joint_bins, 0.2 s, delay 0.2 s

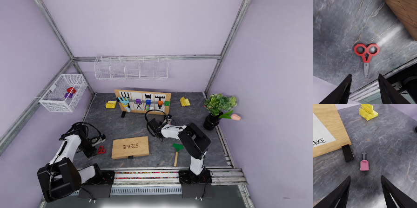R joints 43 104 56 -23 46 65, 340 -154 46, 64 -38 -66, -51 -86 1, 64. L joints 23 67 39 -61 0 68, 152 366 55, 0 2 -100, -72 -70 -1, 56. Camera -120 -66 886, 63 0 -77, -1 -100 -1

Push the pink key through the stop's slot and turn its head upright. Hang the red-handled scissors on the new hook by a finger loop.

128 128 128 128 128 128 176 128 128 127 130 128 128 154
